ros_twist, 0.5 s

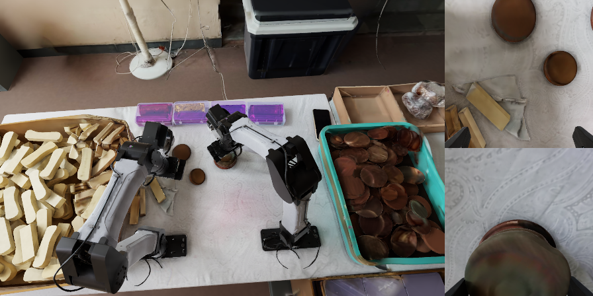R 328 -27 62, 15 9 -99, 51 -86 0, 87. L 231 175 141, 23 -5 -97, -23 -97 0, 94. Camera -86 -7 872, 47 -1 -88, -6 -100 -2

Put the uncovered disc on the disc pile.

right_twist: {linear: {x: 0.000, y: 0.000, z: -0.001}, angular: {x: 0.00, y: 0.00, z: 0.00}}
right_gripper: {position: 0.081}
left_twist: {linear: {x: 0.000, y: 0.000, z: 0.000}, angular: {x: 0.00, y: 0.00, z: 0.00}}
left_gripper: {position: 0.095}
